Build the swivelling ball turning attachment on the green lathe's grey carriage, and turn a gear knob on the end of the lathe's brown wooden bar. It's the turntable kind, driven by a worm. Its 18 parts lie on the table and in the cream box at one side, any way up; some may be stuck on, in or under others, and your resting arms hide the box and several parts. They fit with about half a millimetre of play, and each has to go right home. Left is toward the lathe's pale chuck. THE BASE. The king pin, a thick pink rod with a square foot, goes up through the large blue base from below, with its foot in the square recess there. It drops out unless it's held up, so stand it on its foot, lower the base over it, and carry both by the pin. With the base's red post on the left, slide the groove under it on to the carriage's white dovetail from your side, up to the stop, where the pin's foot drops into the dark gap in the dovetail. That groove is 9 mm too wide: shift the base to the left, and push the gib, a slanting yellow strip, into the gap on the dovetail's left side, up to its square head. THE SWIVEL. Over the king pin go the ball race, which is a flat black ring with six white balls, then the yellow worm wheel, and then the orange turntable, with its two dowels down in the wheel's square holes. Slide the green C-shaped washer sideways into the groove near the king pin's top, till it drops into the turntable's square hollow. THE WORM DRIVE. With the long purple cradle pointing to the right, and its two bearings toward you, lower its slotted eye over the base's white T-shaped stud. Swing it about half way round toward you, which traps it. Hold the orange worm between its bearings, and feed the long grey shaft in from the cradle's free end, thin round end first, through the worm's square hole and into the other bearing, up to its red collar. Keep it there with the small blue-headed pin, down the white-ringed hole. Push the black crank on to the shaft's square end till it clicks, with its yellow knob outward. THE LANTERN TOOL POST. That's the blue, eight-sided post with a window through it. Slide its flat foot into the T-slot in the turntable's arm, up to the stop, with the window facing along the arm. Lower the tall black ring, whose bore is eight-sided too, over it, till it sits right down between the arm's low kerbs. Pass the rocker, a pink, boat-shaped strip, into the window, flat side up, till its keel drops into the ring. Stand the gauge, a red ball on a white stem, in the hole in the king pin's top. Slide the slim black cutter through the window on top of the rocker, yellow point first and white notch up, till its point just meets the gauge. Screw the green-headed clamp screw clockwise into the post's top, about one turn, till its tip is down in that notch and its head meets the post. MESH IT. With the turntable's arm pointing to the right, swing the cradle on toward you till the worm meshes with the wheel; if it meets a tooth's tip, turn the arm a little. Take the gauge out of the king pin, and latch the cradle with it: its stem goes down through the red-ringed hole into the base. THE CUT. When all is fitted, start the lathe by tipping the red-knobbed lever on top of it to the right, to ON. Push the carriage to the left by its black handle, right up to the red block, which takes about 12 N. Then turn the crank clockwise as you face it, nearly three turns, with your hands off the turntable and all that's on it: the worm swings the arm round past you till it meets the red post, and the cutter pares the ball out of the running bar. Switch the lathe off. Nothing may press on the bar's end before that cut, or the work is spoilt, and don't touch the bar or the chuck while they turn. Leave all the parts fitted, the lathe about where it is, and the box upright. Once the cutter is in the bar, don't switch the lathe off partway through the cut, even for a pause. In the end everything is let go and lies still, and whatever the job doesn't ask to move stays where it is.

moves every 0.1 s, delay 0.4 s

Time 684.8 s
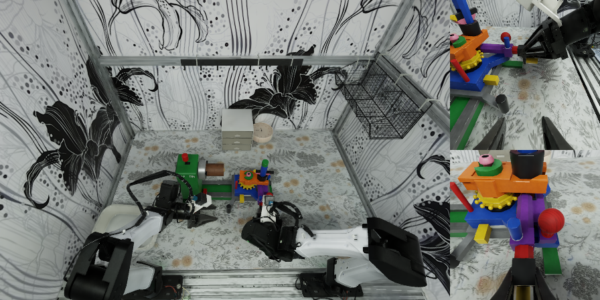C550 R535699339500552586600503499022 L489692333593535508509501400038

hold
R500497495
R500495491
R501493488
R500493490
R500492491
R500491492
R499488492
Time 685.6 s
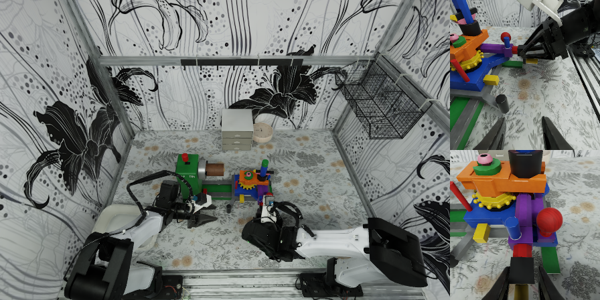C550 R535699339500552585600502499032 L489692333593535508509501400038

R499487492502502501500
R499487492503502501500
R500489494503502501500
R501490497503502500500
R501491499503502500500
